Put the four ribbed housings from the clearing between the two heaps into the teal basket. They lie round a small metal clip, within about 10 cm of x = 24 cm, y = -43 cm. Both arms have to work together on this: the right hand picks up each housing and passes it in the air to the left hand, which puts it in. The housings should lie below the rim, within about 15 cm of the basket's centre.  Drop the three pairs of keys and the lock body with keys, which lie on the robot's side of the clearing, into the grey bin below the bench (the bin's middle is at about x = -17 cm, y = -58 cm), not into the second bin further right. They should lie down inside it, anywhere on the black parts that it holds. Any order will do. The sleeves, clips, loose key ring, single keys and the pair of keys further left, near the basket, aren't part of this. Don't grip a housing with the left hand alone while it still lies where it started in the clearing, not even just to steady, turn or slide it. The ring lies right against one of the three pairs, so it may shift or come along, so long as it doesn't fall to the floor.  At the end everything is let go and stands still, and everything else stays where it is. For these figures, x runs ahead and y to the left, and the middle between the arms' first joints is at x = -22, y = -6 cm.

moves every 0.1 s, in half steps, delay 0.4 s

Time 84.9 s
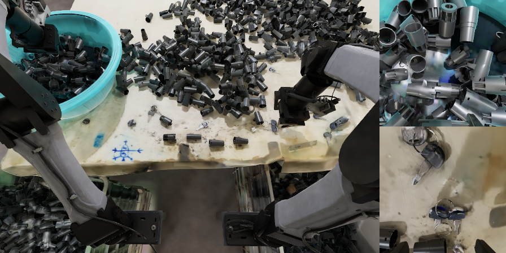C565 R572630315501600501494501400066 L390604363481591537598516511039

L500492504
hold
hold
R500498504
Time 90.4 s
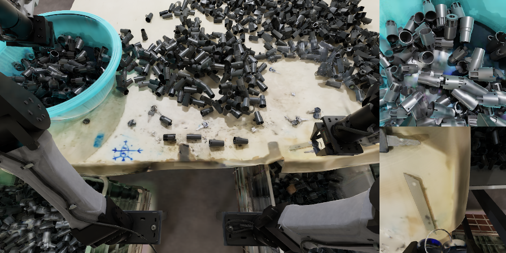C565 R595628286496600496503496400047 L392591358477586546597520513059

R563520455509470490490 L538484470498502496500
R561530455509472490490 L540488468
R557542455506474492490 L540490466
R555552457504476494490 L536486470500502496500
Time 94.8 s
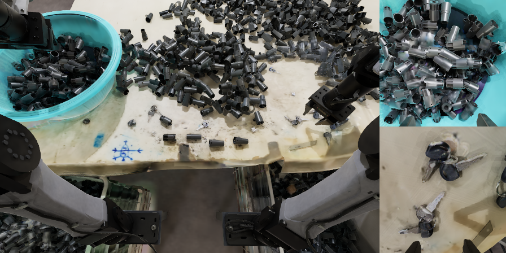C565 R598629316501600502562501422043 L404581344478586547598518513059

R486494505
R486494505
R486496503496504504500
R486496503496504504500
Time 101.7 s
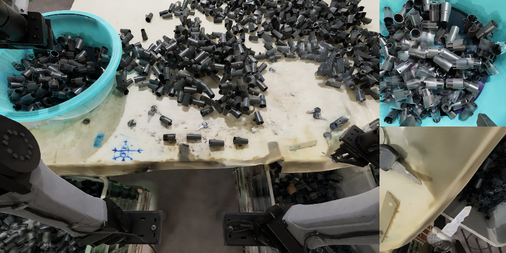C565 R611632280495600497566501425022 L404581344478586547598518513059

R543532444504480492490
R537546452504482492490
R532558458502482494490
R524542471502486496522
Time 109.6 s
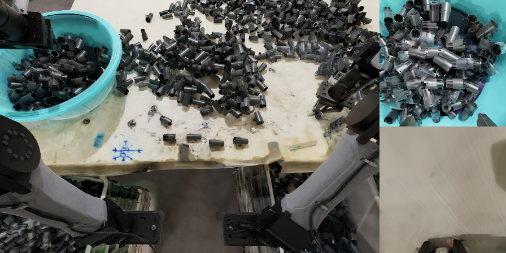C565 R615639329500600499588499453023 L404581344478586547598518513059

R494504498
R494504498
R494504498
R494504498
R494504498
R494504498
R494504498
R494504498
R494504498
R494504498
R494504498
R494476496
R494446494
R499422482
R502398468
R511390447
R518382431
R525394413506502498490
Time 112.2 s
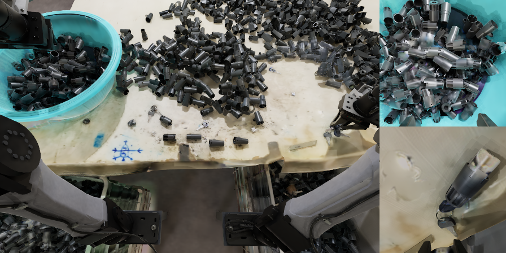C565 R616629304495600494584501446023 L404581344478585547598518513059

R534486422511510489490
R532490424509510488490
R534492428509508488490
R536498432509508486490
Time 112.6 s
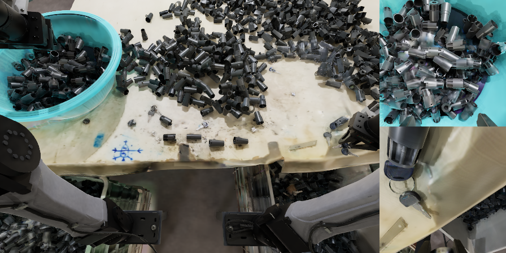C565 R620632288494600495578502438023 L404581344478585547598518513059

R536502430509508486490
R536510432509508486490
R538514436509506486490
R537524446507504486490
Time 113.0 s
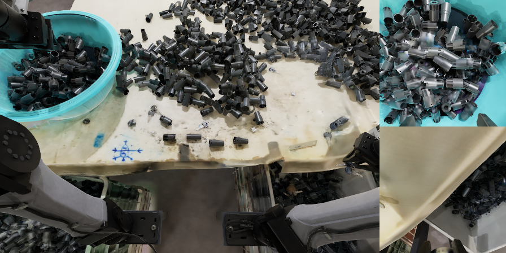C565 R621638276493600496573502432023 L404581344478585547598518513059

R533534456507502486490
R530520474507500488522
R525506485504498492522
R522494495504496494519
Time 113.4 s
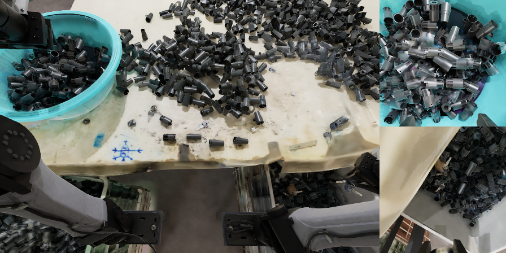C565 R623644266494600497569502427023 L404581344478585547598518513059

R516490497502496496500
R512490495
R510490495
R512462503502502498500
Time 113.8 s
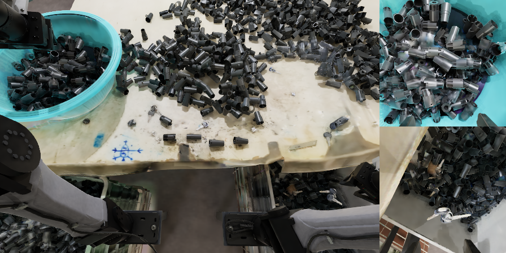C565 R625648263498600499568501427044 L404581344478585547598518513059

R513436513502506498500
R514416533502510498500
R509406547502512500500
R502408562500516500500
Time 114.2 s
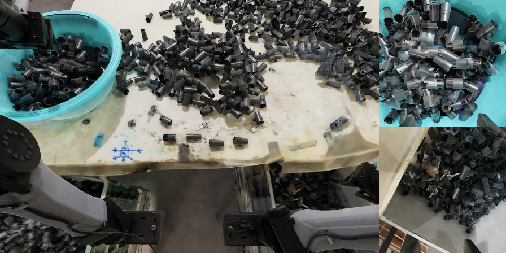C565 R626647263498600499569500427044 L404581344478585547598518513059

R498414572500518502500
R494426578500522504500
R494440576500526506500
R490460576497528510500
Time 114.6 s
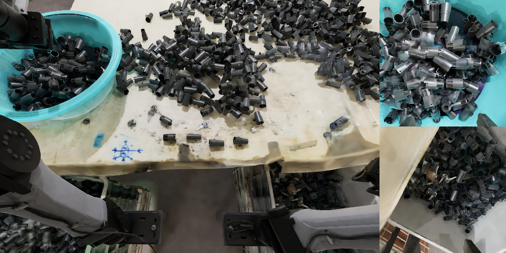C565 R631638268500600500566500425044 L404581344478585547598518513059

R486474577495528512500
R483480579495528510500
R485478581496528508500
R483482581496526508500
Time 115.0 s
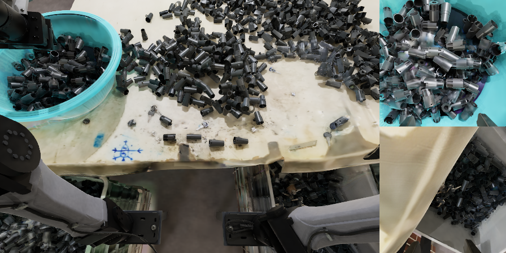C565 R634628283503600502560500420044 L404581344478585547598518513059

R483486581496526508500
R479492551496522508500
R475494545496520508500
R476494539496518508500
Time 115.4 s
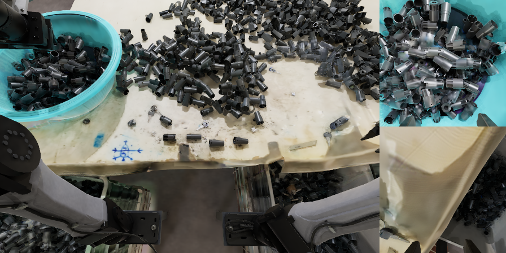C565 R635626296502600502553500415044 L404581344478585547598518513059

R481494547496516504500
R480496537496512504500
R474498529496510506500
R477498523496508506500
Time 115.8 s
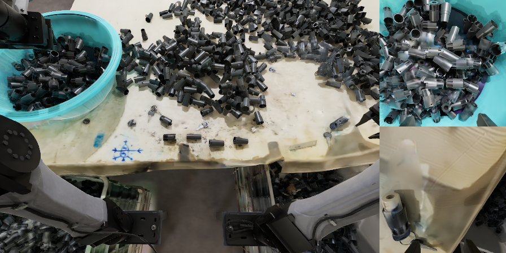C565 R635626304501600501547501412044 L404581344478585547598518513059

R479498523496508504500
R479498525496506504500
R477496523496506504500
R479496521496506502500
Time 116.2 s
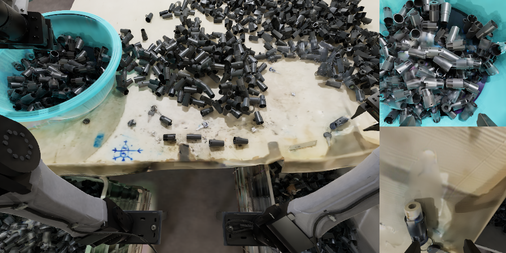C565 R634627310501600501544501410044 L404581344478585547598518513059

R479496519496506502500
R481496519496506502500
R483496515496504502500
R486496507496504504500
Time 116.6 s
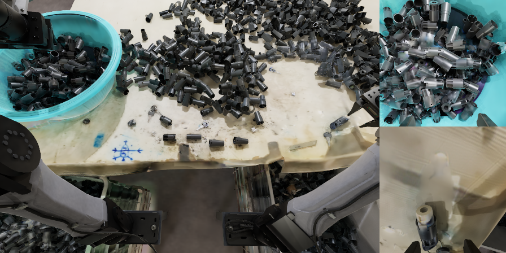C565 R632628313501600501543501410044 L404581344478585547598518513059

R486494503496504504500
R488492501496504502500
R488492501
R488494501
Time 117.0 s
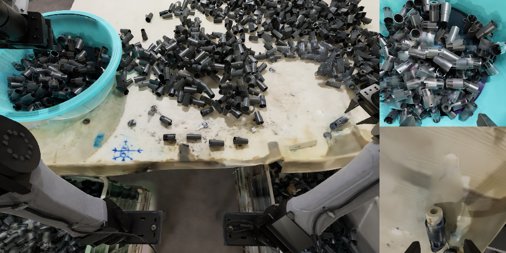C565 R631628315501600501543501410044 L404581344478585547598518513059

R488494503
R492496502
R496498500
hold
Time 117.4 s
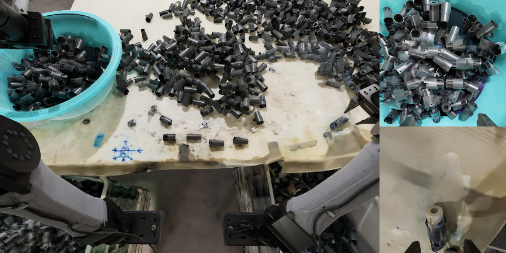C565 R631628315500600501542501409044 L404581344478585547598518513059

hold
hold
hold
hold
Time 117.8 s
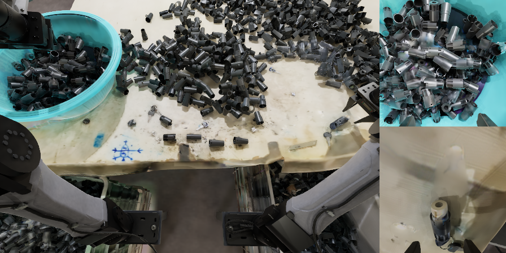C565 R630627316499600500541500409044 L404581344478585547598518513059

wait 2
R496518498500496500500
R494534498500494500500
R490544495500492500500
R494534500502492498500
R500526506504490496500
R503518510506490494500
R500520508506490494500
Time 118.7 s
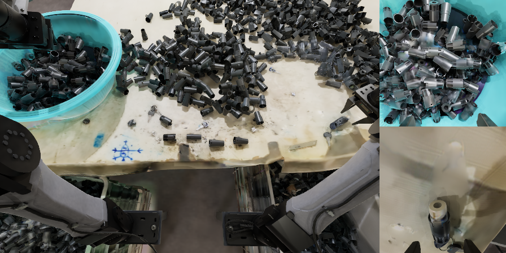C565 R628631314497600498541499409044 L404581344478585547598518513059

R498520506504490496500
R498518508504490494500
R499514510506490494500
R496516508504490494500
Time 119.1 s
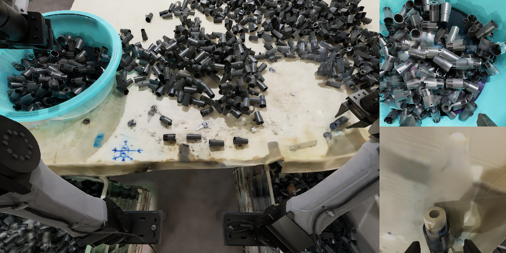C565 R627635314497600498543499410044 L404581344478585547598518513059

R498510508504490494500
R500506508506492496500
R500504506506492496500
R498504506506492496500
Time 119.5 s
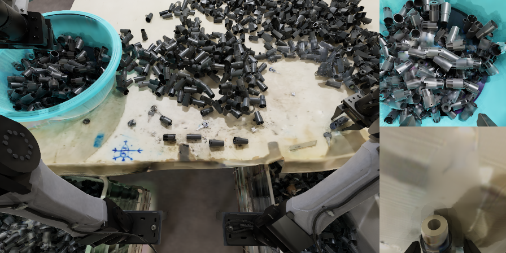C565 R627638314497600497544499410044 L404581344478585547598518513059

R498504506506492496500
R498504506506492496500
R500504508504494498500
R502504506
R500504506
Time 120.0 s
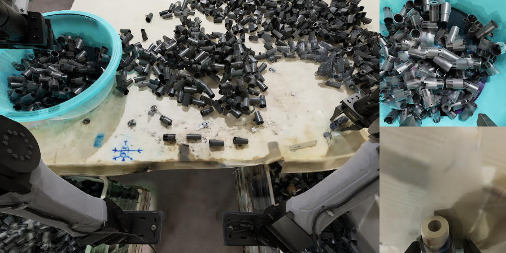C565 R627638314498600497545499411044 L404581344478585547598518513059

R502504506502498498460
R502504506502498498460
R500504506502498500477
R498504506502500500478
